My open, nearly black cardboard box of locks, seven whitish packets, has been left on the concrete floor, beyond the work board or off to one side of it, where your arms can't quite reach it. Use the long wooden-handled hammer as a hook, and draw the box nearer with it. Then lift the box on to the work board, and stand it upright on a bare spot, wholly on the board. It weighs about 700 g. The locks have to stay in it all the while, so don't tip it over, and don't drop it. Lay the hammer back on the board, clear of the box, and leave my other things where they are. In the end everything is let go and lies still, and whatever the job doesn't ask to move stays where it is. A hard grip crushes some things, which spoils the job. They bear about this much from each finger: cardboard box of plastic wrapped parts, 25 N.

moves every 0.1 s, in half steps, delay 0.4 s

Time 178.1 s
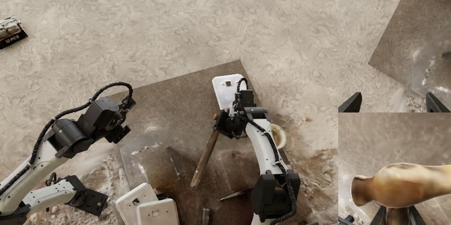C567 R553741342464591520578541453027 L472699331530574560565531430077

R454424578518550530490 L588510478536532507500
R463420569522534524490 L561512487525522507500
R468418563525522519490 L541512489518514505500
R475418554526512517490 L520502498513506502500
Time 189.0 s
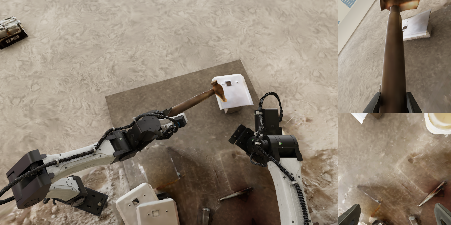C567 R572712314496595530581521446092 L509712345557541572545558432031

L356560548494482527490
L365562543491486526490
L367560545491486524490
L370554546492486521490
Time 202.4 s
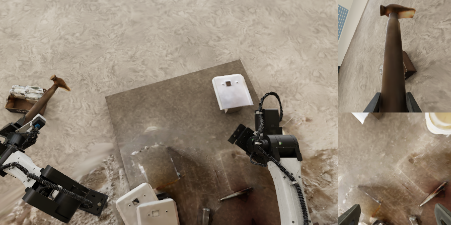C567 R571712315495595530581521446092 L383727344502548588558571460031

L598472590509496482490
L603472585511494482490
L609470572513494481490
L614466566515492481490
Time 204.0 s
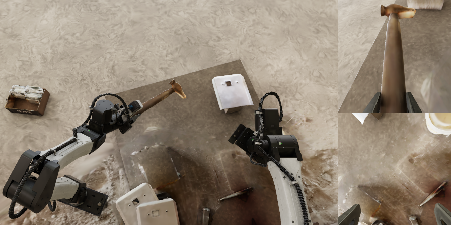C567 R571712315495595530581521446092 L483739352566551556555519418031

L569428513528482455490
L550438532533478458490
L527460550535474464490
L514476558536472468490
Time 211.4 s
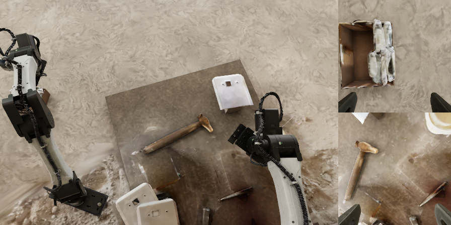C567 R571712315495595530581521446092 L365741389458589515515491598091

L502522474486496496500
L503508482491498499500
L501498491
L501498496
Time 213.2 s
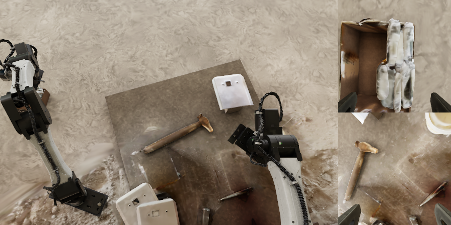C567 R571712315495595530581521446092 L358757384458591503507500600091

L492560501499504498494
L497544503499506498493
L501534504499506498493
L503528503499506498493
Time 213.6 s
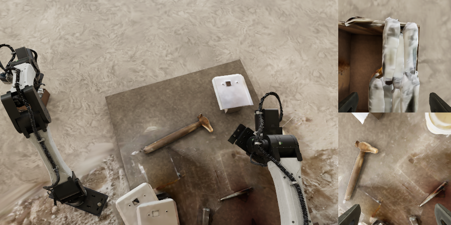C567 R571712315495595530581521446092 L354765385458591502507501600084

L503526501499504498493
L503526501499504498493
L503528501499504498493
L503528501499504498493
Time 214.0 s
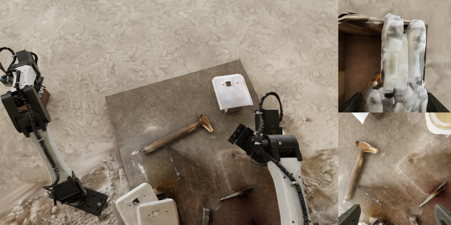C567 R571712315495595530581521446092 L354767385458591502507501600075

L504524501499504496493
L503516501499504498493
L501506504501502497493
L501500504503502497493
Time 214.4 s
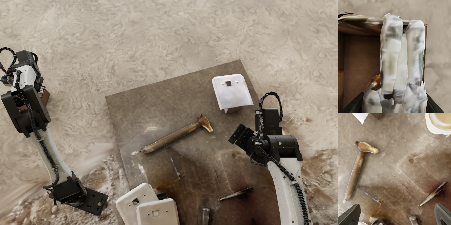C567 R571712315495595530581521446092 L354768385458591502507501600064

L503500501501500497493
L502500499501500497495
L502500499501500497495
L496460501503498503495
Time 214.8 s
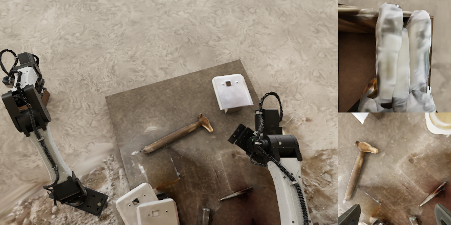C567 R571712315495595530581521446092 L354770385458591502509501600055

L489420504504498507506
L485382507507498510500
L479342513513498515500
L481322519516498518500
L483306531524500522500
L506306538529508526500
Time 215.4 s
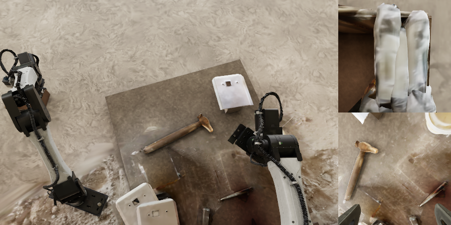C567 R571712315495595530581521446092 L354770385459591502509502600055

L532308540534516527500
L574328529531526526500
L612356527531534524500
L634382526528538522500
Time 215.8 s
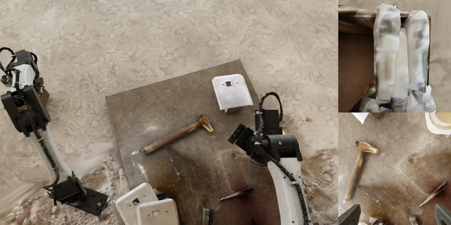C567 R571712315495595530581521446092 L355765383462592499509505599055

L636396526529538520500
L628398526531536517500
L622394526533534517500
L620392527535534516500
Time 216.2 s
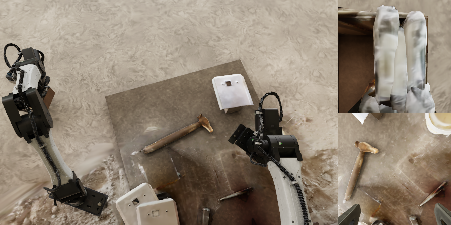C567 R571712315495595530581521446092 L372757380461592506524504597055

L624396527536534514500
L629402524533534512500
L631408521533532511500
L632410519532532509500
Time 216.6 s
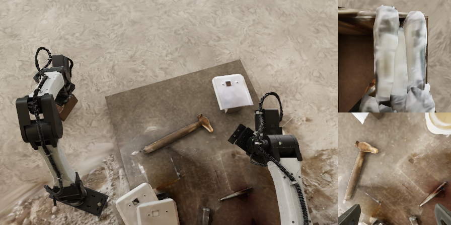C567 R571712315495595530581521446092 L396757376464593513544505590055

L633412516533530506500
L635412514535528505500
L636414513535528504500
L636414513534528502500
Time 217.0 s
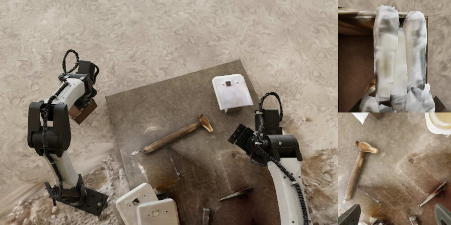C567 R571712315495595530581521446092 L420756373468593520563505577055

L636414513534528502500
L636412511532526500500
L639412514531528498500
L637412521531526498500
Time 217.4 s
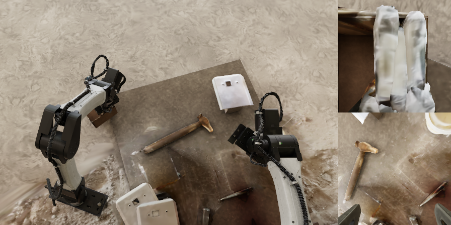C567 R571712315495595530581521446092 L444756369474593527578504562055

L636418524530524497500
L613432525528518497500
L591440523527514498500
L560448531527506498500
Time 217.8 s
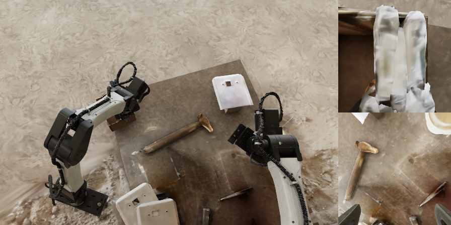C567 R571712315495595530581521446092 L466753365482592534589501545055

L544454538528500495500
L530468541528498495500
L528480541525496494500
L522492531522498495500
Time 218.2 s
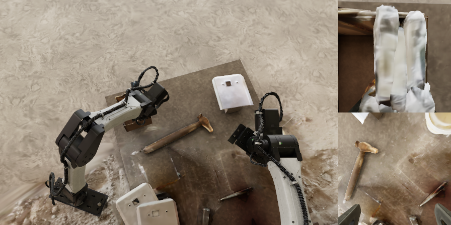C567 R571712315495595530581521446092 L481754362487592537594500533055

L516506516515498500500
L508512504509498501500
L504514499505498503500
L503506501505498503500
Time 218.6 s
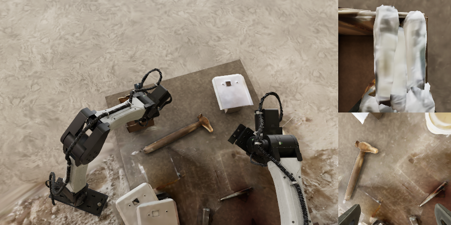C567 R571712315495595530581521446092 L482759363487592536594500533055

L503504503505498503500
L503504503505498503500
L503504503505498503500
L503504503505498503500
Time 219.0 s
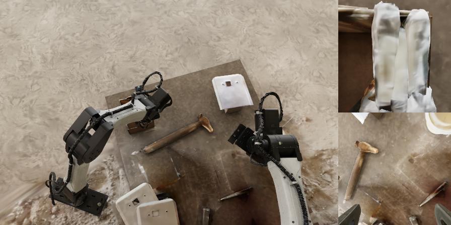C567 R571712315495595530581521446092 L482761362487592536595501533054

L503504503505498503500
L503504503505498503500
L503504503505498503500
L503504503
L503504503
L503504501
L503504501
L503504501
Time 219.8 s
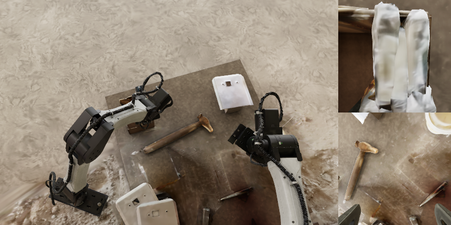C567 R571712315495595530581521446092 L482761362485591538595502533054

L503504501501498497524
L503506503501498497524
L499500498499500498514
L496488493498500501500
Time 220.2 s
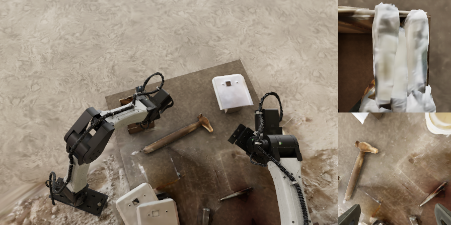C567 R571712315495595530581521446092 L482761362485591538595502533054

L492464482497500503500
L491444471493500504500
L492416463494500506500
L492388456494500506500
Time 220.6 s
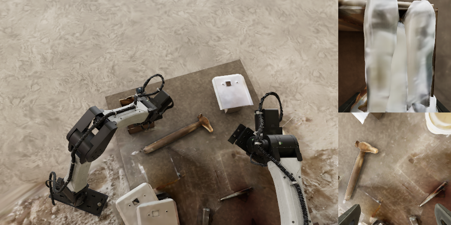C567 R571712315495595530581521446092 L483764363485591538594501534077

L500356454497502503510
L503336457500502500510
L502342461502502499510
L499358465502502499505
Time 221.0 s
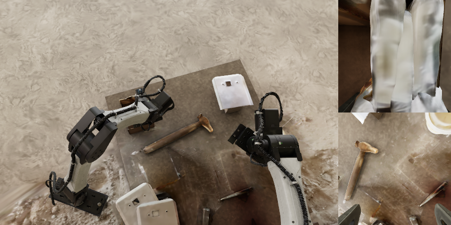C567 R571712315495595530581521446092 L482762359482592535593505535077

L495388470503502501500
L493408477502502499500
L486426483
L485434486
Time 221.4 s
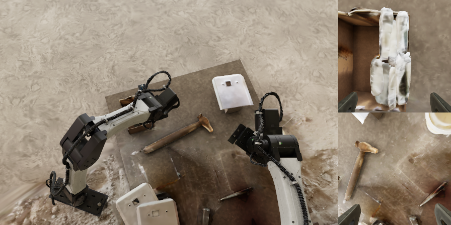C567 R571712315495595530581521446092 L487744356486592538594500534092

L484438488
L486440490
L486440490
L487440492
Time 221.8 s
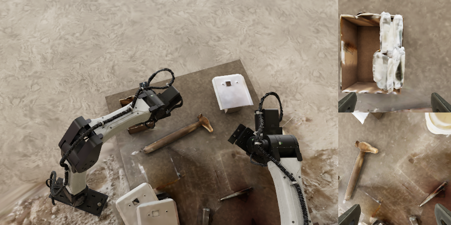C567 R571712315495595530581521446092 L488740355485592537594501534092

L489446491
L489464493
L489488493
L492506494496502506500
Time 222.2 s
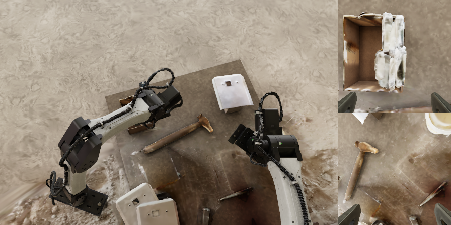C567 R571712315495595530581521446092 L488737354486591538594500534092

L497508497
L500508500
L501508502
L503506503
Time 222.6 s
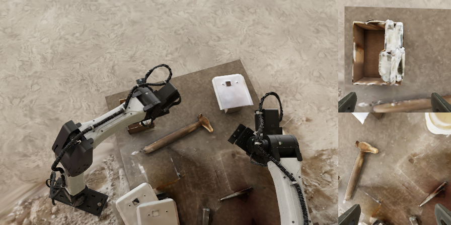C567 R571712315495595530581521446092 L487731353487591539594499534092

L503506503
L503506503
L503506503
L503506503
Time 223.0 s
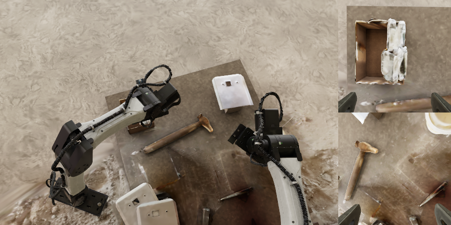C567 R571712315495595530581521446092 L486731353487591539594500534092

L503506503
L501506502
L501506502
L501504502
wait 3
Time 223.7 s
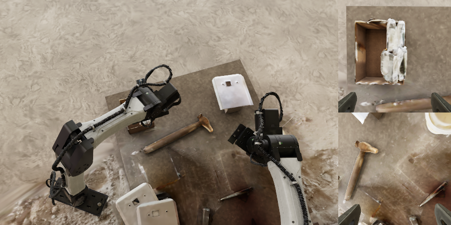C567 R571712315495595530581521446092 L486732353486591538594500533092

hold
hold
hold
hold
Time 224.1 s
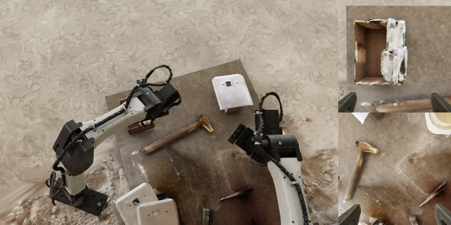C567 R571712315495595530581521446092 L486732353486591538594500533092

hold
hold
hold
hold
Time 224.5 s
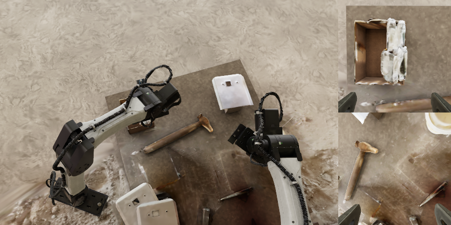C567 R571712315495595530581521446092 L486732353486591538594500533092

hold
hold
hold
hold
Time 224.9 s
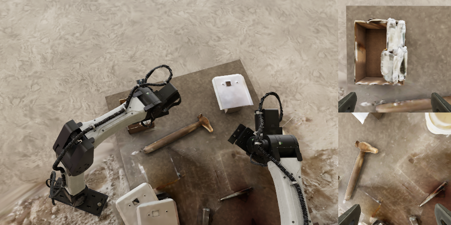C567 R571712315495595530581521446092 L486732353486591538594500533092

done
